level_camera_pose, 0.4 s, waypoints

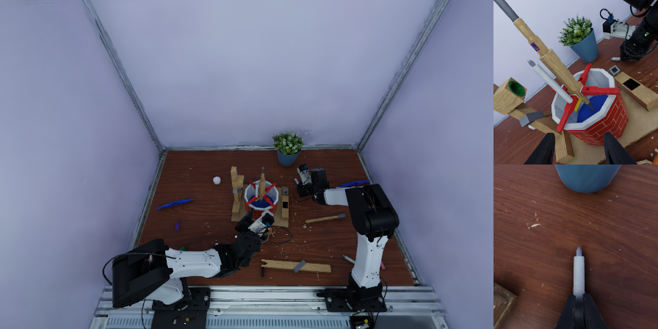R 245 881 583, -25 71 66, 95 3 32, 10. L 19 734 356, 29 23 93, 77 52 -37, 50. Camera 895, -2 77 64, 100 3 0
R561720396475571566595503532010 L505683339529523593577552463050

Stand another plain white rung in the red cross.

R562712395476570567595502532000 L505684339529523593577552463050
